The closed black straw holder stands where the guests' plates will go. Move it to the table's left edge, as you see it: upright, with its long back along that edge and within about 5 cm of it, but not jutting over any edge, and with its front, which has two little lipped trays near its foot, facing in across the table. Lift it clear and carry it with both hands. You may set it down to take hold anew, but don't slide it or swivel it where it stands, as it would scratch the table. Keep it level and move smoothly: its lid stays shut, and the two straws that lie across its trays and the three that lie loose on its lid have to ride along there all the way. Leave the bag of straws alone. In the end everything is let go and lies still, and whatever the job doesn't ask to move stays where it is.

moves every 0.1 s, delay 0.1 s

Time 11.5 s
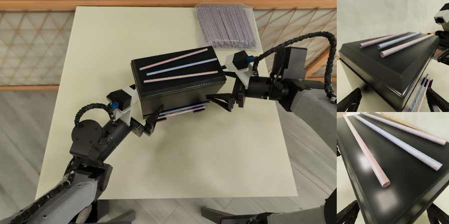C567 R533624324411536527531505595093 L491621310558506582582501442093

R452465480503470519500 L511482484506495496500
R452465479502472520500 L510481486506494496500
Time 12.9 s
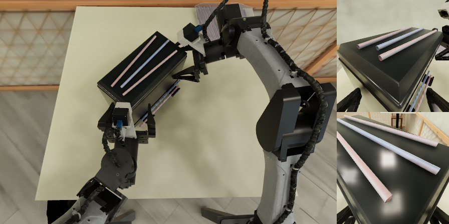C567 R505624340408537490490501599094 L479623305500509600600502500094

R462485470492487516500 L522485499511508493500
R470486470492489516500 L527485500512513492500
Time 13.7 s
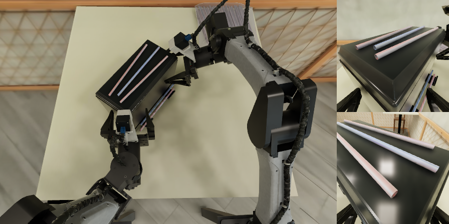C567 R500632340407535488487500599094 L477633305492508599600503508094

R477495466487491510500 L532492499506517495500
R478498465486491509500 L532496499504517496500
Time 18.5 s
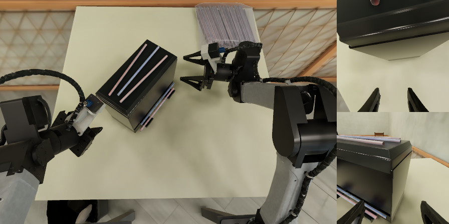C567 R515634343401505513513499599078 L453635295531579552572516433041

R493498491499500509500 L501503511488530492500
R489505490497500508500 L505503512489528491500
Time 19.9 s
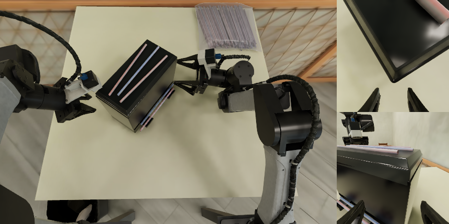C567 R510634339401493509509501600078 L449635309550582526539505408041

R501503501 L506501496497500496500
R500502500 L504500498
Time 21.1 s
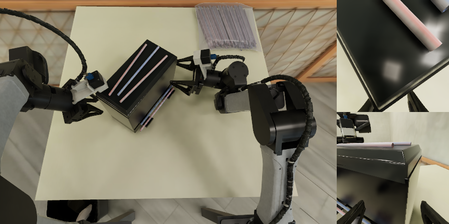C567 R506636340401493511511505599078 L455636308555581521539498408041

R487493498 L509497510503498502500
R488494492503497499500 L508494510505499500500
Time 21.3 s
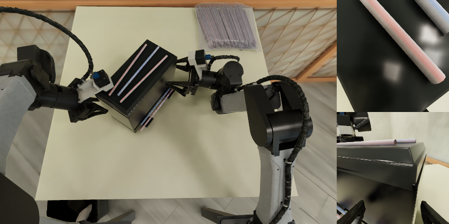C567 R503637339401493511511507599078 L458637309555581521539498408041

R486495486503492498500 L511490510506501498500
R482494479504488498500 L514487512509502496500
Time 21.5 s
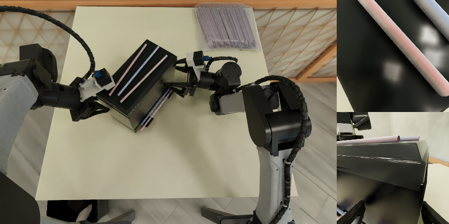C567 R502638339401494511511507599078 L458636310555581522539498408041

R478494472504484498500 L518483515511503494500
R475490467506482498500 L522477517513504492500
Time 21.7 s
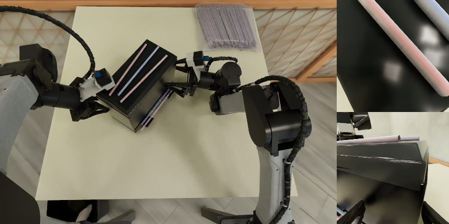C567 R502638339401494511511507599078 L458636310555581522540498408041

R472486462508479498500 L526470520515505489500
R473476464511480498500 L527463520516505488500
R473467466514481499500 L528457519517505487500
R474460466514482499500 L528450517516505487500
R474453466514482499500 L528444516516505487500
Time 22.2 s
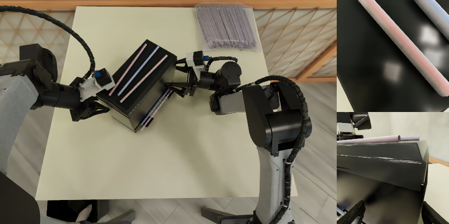C567 R502638339401494511511507599078 L458636310555581522540498408041

R474443467515482500500 L528438515515505487500
R475436467517483500500 L528437515515505488500
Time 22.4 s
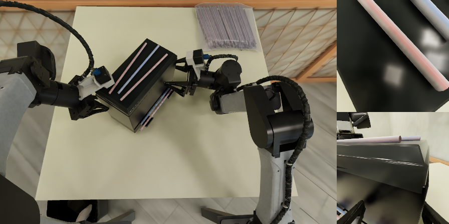C567 R502636339401495511511509599078 L458633310555581522540497408041

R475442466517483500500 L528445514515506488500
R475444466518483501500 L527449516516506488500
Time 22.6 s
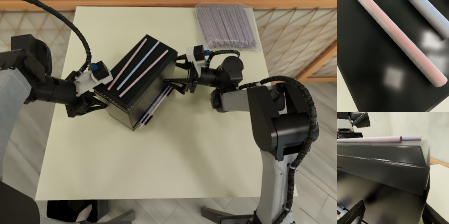C567 R502632339401495511511509599078 L458629310555581522540498408041

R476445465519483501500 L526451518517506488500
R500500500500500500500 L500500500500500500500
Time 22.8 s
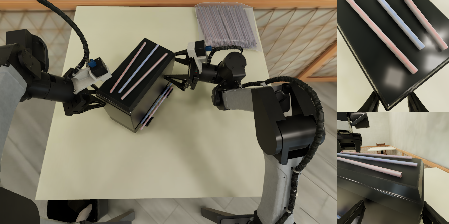C567 R502627340401493512512505599078 L458626309555581521540497408041

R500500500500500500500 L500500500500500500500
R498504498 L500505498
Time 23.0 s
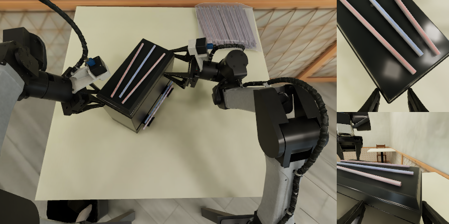C567 R502625340401493512512503599078 L459625309555581521540497408041

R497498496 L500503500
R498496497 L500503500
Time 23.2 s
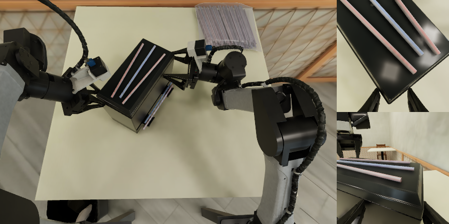C567 R502626340401493512512504599078 L459625309555581521540497408041

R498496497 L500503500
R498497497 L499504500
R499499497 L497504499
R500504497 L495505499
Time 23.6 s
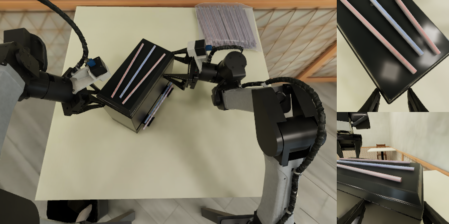C567 R502626340401493512512504599078 L459625309555581521540497408041

R502507497 L493506499
R504512497 L492511498
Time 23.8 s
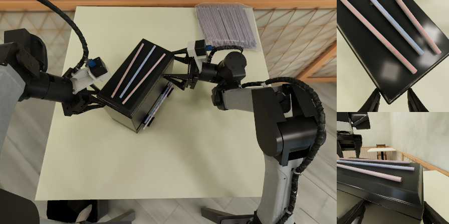C567 R502627340401493512512503599078 L459625309555581521540497408041

R507515497 L490515497
R508514498 L490520498500502501500
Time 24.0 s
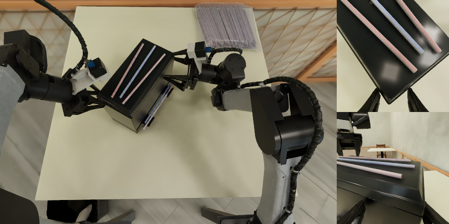C567 R502628339401492512512503599078 L458626308556580521539496408041

R508513500 L490523500502504503500
R508510500 L490523502503504503500
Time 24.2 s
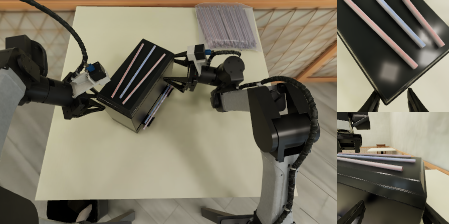C567 R502630339401492512512503599078 L458629308556580520538496408041

R508509502501498500500 L489522502503504503500
R508505502502498500500 L489518503503503503500
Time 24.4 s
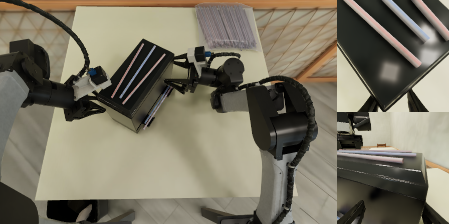C567 R502633339401493511511504599078 L458632307557580519536497407041

R507501503503498500500 L490515504502503503500
R506497503503498500500 L491511503502502503500
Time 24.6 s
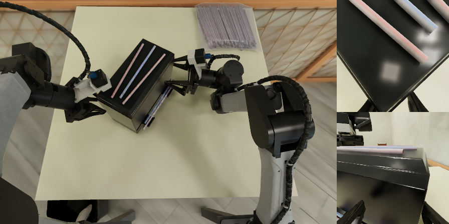C567 R503635339401493510510505599078 L457634307557580519534498406041

R506494504504499500500 L491509502501501503500
R505495504503499500500 L491507501
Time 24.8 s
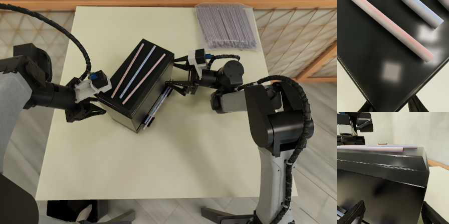C567 R503635339401493509509504599078 L457635308557580519533498406041

R505496504 L492506501
R505497504 L492507501
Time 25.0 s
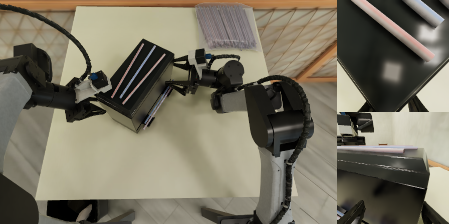C567 R503634339401493509509503600078 L457635308557580519533499406041

R505497503 L492507501
R503499501 L492506500
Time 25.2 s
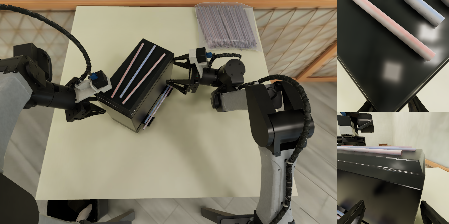C567 R504634339401492509509502600078 L457635308556580519533499406041

L494505500
L497503500
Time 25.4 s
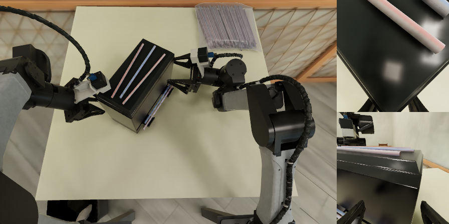C567 R505634340401492509509502600078 L455636308556581519533499406041

hold
hold
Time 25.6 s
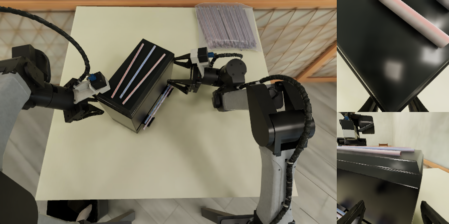C567 R505634340401492508508502600078 L455636308555581519533500406041

hold
hold
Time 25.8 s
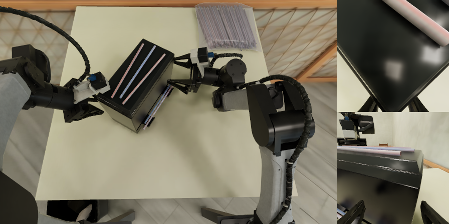C567 R505634340401492508508502600078 L455636308555582519533500406041

R496505505498502500500 L504498499500499499500
R493509510497504500500 L507497498
R491508510497504500500 L510495500501498499500
R491505509498504500500 L511492503
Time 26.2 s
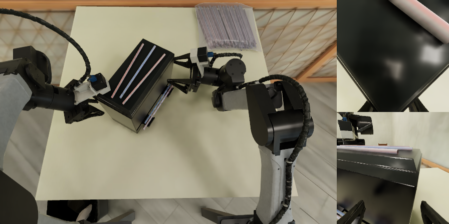C567 R504635341401492510509503600078 L455637307555582518534499406041

R488499501 L514490507503499500500
R487495496501502500500 L515490510503500500500
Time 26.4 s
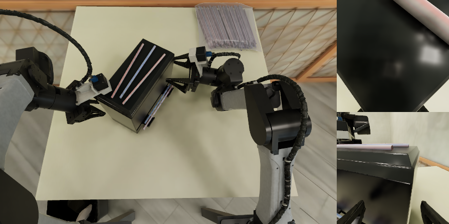C567 R503635342401493511511504599078 L456638308555582518535498406041

R484497489501498500500 L516487510505501498500
R482500483501494499500 L516483510507501496500
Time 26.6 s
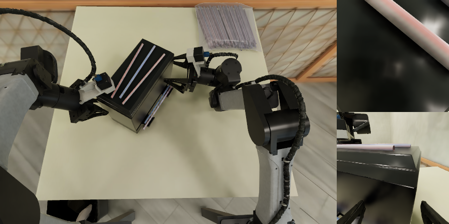C567 R502636341401492511510504599078 L458638308555582518534498406041

R479500477502490498500 L517480513509502493500
R477501470502486498500 L521476516511503491500
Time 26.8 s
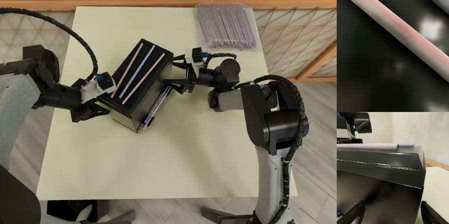C567 R501636341401493510509504599078 L458638309555582518534498406041

R476501467502485498500 L525473518513504490500
R472502461502482497500 L528470520515505488500
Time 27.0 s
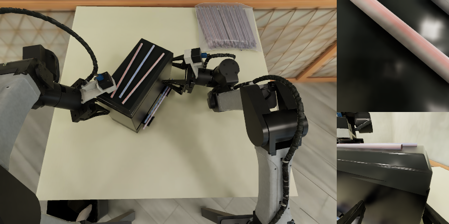C567 R500636340401493509509504600078 L458638309555582518534498406041

R473497462505482498500 L529466521515505487500
R473491463507483498500 L529463521516505487500
R473484463509483499500 L531458521517505486500
R473476464511484499500 L532452521518505485500
R473472464511484499500 L532448520517505485500
R473468464512484499500 L532444520517505484500
R473463464512484499500 L532440520517505484500
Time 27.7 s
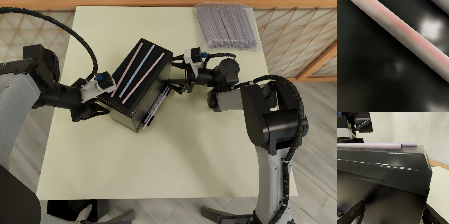C567 R500636340401493509509504600078 L458637309555582518534498406041

R474459463513484500500 L532440519518505485500
R474458463514484500500 L532441520518506485500
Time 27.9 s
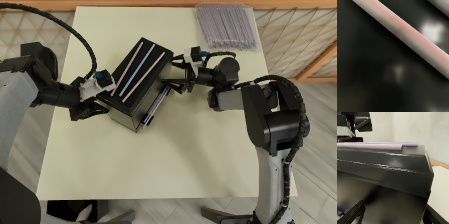C567 R500635340401493509509505599078 L458636309555582518534498406041

R474459462514484500500 L532443521519506485500
R474462462514484500500 L532446521519506485500
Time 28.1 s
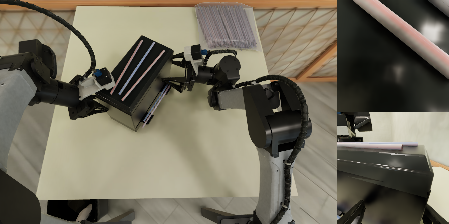C567 R500633341401493509509505599078 L458634309555582518534498406041

R474466462514484500500 L532450521519505485500
R474468462514484500500 L532452521519505485500
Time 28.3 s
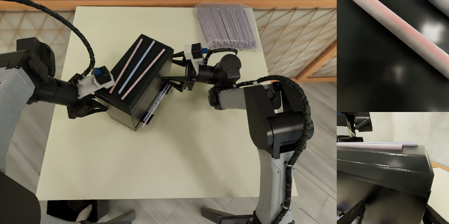C567 R500632341401493509509505599078 L458633309555582518534498406041

R474469462514484500500 L532452520519506485500
R474469462514484500500 L532452520519506485500
R474469462514484500500 L532452521519506485500
R474469462514484500500 L532452521519505485500
R474469462514484500500 L532452521519505485500
R473463461514483500500 L528451516517504485500
R472458459515482501500 L525450511515503485500
R465460456514479501500 L519445505516500485500
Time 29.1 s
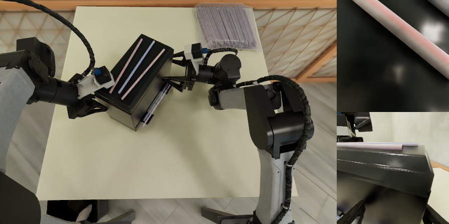C567 R500632341401493509509505599078 L458633309555582518534497406041

R458462453514477501500 L514441501517498485500
R448460449515475502500 L505442494519496486500
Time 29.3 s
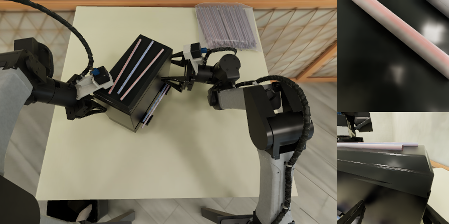C567 R499631340401493507507507600078 L457631307555582518536497407041

R455463451516477502500 L510450499518498486500
R451466449517476503500 L506456495518497487500
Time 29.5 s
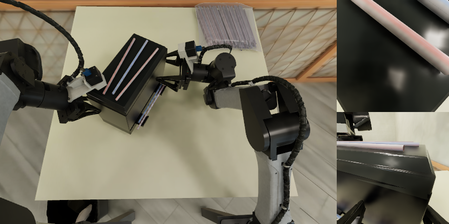C567 R494629338400492503502507600078 L454627304553582522540499408041

R448471447516475503500 L503461493517496487500
R454474451516477503500 L507464498517498487500
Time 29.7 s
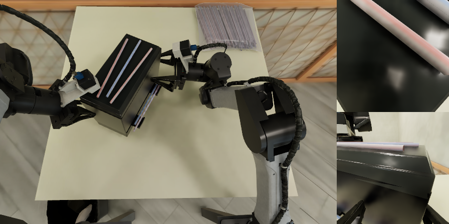C567 R490626336400490499498505600078 L452626301553581524543499410041

R450481449514477502500 L502464496518497488500
R456485451513479502500 L506465501518498488500
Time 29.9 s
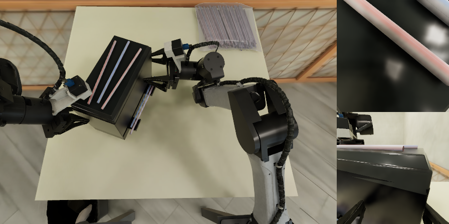C567 R485624334401489493493503600078 L449625297551581527548499412041

R448486449511478502500 L500467495518496489500
R443486447510478502500 L496467492518495489500
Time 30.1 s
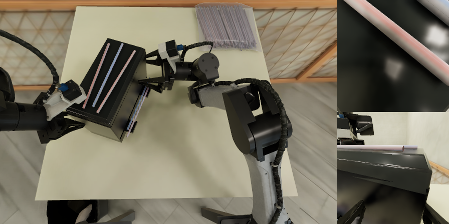C567 R481624332401488490489503599078 L446626293550582529551499414041

R446486449509479501500 L498467494519496490500
R446486448510480502500 L496468493518496490500
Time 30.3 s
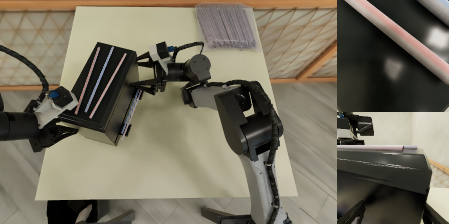C567 R475625330402488484484503599078 L442625289549582531556499417041

R445485447510480502500 L495469493518496491500
R449486449509481502500 L497470496518497491500
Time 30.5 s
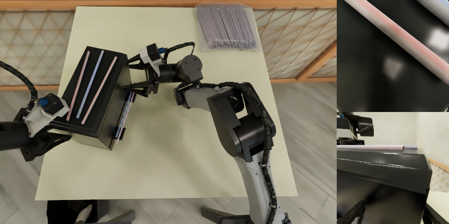C567 R469624327403487480479503598078 L438625285547582534559499420041

R448486447509481502500 L495470496517496491500
R447486446510481502500 L493470497517496492500
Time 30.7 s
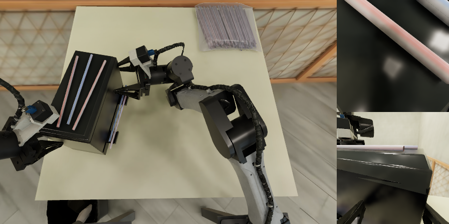C567 R463624324404487475475503597078 L434625281546582536563499422041

R449486447510482503500 L493471500517496493500
R448486445510481503500 L490472499517495493500
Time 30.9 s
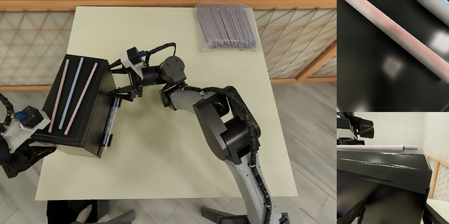C567 R457624322405487472471503596078 L430625277544581538566499425041

R447487443510481503500 L489473499517494494500
R451486444510481503500 L491474500516494494500
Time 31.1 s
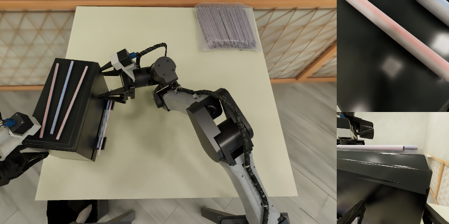C567 R452624319406487468468503595078 L426625274543581540569500427041

R451488441510481503500 L488480501515494494500
R451489439511481504500 L486486501515493495500
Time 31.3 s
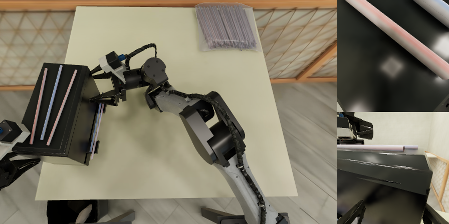C567 R446625317407487464464503593078 L422625270540581542572500431041

R456491440512482506500 L487490505515493495500
R463492442514483507500 L489492510516494496500
